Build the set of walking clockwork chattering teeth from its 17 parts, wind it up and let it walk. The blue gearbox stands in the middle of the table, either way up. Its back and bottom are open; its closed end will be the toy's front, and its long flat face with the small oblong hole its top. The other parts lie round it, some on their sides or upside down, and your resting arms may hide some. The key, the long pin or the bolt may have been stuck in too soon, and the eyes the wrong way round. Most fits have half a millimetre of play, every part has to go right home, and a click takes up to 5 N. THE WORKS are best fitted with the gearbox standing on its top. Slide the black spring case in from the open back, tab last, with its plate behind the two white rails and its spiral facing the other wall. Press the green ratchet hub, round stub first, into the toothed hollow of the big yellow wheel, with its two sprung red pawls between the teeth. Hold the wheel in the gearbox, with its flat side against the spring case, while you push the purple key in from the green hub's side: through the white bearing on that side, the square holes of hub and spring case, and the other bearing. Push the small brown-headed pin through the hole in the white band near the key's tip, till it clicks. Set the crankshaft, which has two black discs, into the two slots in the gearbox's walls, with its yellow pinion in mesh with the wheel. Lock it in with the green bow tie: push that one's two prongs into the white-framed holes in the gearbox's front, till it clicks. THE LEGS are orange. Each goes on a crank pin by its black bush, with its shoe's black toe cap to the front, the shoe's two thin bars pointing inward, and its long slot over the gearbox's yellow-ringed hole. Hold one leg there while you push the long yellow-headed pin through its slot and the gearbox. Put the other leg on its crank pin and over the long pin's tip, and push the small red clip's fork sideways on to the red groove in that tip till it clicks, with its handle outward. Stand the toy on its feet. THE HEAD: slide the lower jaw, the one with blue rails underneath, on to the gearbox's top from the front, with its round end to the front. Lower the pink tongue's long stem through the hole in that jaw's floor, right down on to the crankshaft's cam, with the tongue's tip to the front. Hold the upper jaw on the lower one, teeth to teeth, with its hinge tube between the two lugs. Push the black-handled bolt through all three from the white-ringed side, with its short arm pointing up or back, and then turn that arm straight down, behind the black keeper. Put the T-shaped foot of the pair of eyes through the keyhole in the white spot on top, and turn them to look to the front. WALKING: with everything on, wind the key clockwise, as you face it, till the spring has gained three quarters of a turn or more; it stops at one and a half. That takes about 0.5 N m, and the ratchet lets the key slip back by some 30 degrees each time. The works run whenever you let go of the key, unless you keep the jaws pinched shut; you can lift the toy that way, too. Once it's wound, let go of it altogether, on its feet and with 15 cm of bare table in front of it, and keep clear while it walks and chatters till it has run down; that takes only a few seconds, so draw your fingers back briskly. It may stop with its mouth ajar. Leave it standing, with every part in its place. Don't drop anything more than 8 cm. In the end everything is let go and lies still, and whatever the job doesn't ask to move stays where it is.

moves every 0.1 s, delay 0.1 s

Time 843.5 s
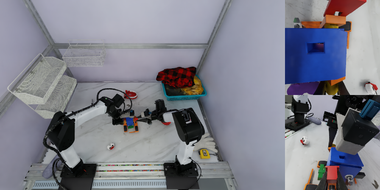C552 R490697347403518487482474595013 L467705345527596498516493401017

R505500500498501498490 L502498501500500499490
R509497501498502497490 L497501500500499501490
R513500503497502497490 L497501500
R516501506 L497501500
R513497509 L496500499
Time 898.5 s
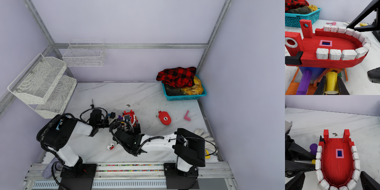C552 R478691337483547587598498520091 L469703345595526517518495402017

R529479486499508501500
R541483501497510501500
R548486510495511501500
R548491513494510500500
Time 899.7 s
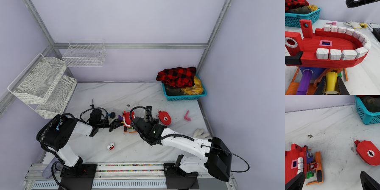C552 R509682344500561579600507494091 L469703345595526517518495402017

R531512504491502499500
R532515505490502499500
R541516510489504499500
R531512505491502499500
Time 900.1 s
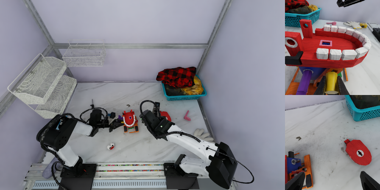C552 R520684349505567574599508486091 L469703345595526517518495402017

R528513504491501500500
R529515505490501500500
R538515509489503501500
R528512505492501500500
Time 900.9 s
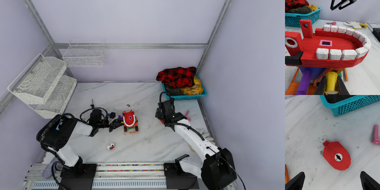C552 R543690355512579561596507471091 L469703345595526517519495402017

R521509510493500502500
R523509512493501502500
R532512515492503502500
R523510510493502502500
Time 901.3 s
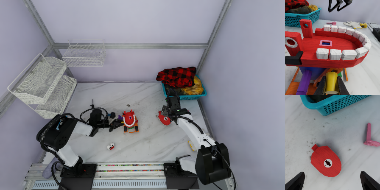C552 R553693360515583553593506465091 L469703345595526517519495402017

R522511510493501502500
R525512511493501502500
R533515514492503502500
R525513509493502502500
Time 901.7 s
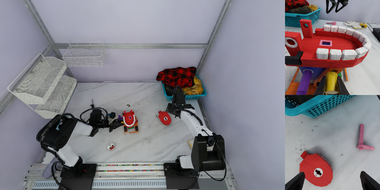C552 R563697364516587546591505459091 L469703345595526517519495402017

R522513509494501502500
R524513510493502502500
R531517514492503503500
R525514508493503502500
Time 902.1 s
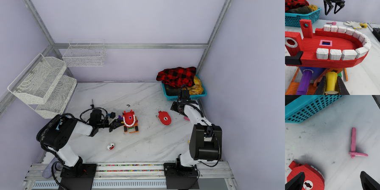C552 R572701368517591539588504453091 L469703345595526517519495402017

R522516506493502502500
R521515506493502502500
R523517509493502502500
R523517506493503502500
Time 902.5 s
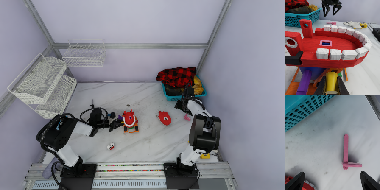C552 R581706372517593533586502448091 L469703345595526517519495402017

R517515502493502502500
R512512501494501502500
R509511500495500502500
R507511498496500502500
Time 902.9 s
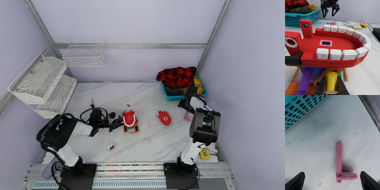C552 R587709375518595527583501445091 L469703345595526517519495402017

R506510497496500502500
R506509498496500502500
R506508499496500501500
R506509499496500501500
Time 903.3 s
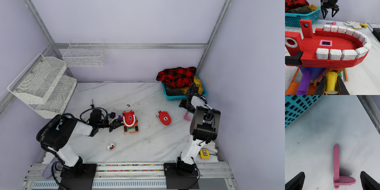C552 R590711376517595525583500444091 L469703345595526517519495402017

R504508497496500501500
R502507496497500501500
R501505495497499501500
R500504495497499501500
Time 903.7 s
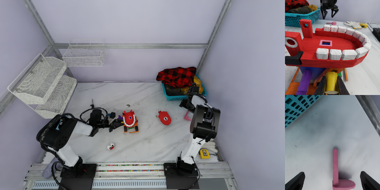C552 R591713376517596524582500443091 L469703345595526517519495402017

R500504495
R500504495
R500504495
R500503496
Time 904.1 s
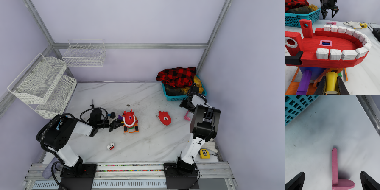C552 R591713376517596523583499444091 L469703345595526517519495402017

R499502498
hold
hold
hold
R502509501499501501460
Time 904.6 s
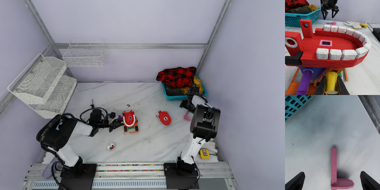C552 R591713375516596522583499444091 L469703345595526517519495402017

R504516502499501502460
R505516503499501502470
R505514506501501501490
R504509508503500500495
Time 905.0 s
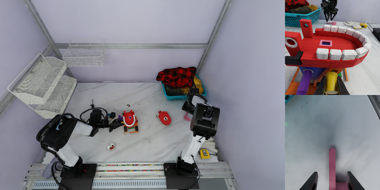C552 R592718374514597518582499443045 L469703345595526517519495402017

R504508509503500500500
R504509508
R504509506
R504508507
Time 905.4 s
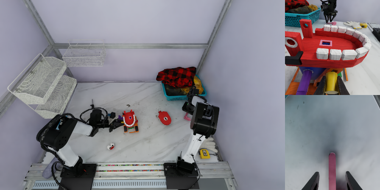C552 R592722375513597518582499443043 L469703345595526517519495402017

R503507507503500499500
R503507507
R503505505
R502504503
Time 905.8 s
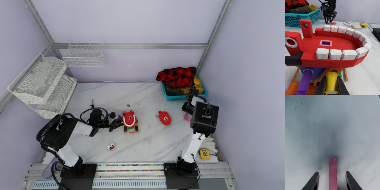C552 R593724377513597519582500443043 L469703345595526517519495402017

R501502502
R501502501
R501502501
R501502500
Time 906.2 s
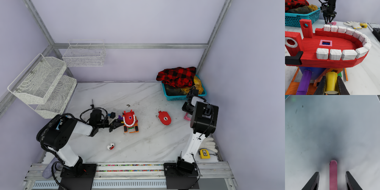C552 R593724377514597520582500443043 L469703345595526517519495402017

R500502499
R500503498
R500502498
hold
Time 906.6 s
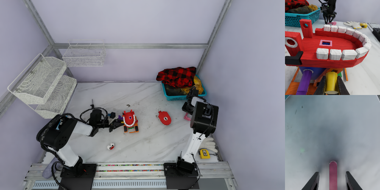C552 R593724377514597521582500443043 L469703345595526517519495402017

hold
hold
R500500500500500500460
R500499500500500500460
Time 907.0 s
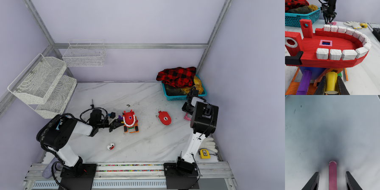C552 R593724377514597521582500443032 L469703345595526517519495402017

R500499500500500500479
R500500500500500500490
R500500500500500500490
R500500500500500500490
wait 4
R500489500 L496486494498497499540
R499479499 L492473487495493497540
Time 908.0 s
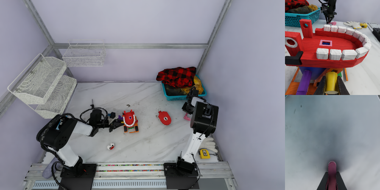C552 R593724377514597521582500443011 L469703344595526517519494402021

R490469498501501501490 L490458480492487495534
R481460497503502502490 L491449481490483493506
R471454498507503503490 L494455485488482492500
R462453498509504504490 L496463489485482493500
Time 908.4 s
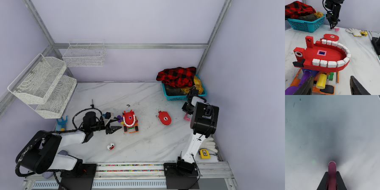C552 R591721375513597519582500442011 L466689338594522527530491405059

R459461495508504505490 L497475493483483494500
R458468490506505507490 L497480495483482495500
R459471489505506508490 L498481495484482495500
R458470489505506508490 L498480496485482495500
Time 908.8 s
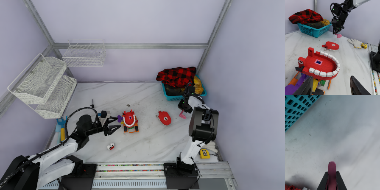C552 R579711375510596526581508442011 L466678334590519539542479412059

R457467490506506508490 L499479499486482494500
R456467490505506508490 L499477502487481494500
R457468488505507509490 L501471505488481493500
R458469488504507509490 L502466506490480493500
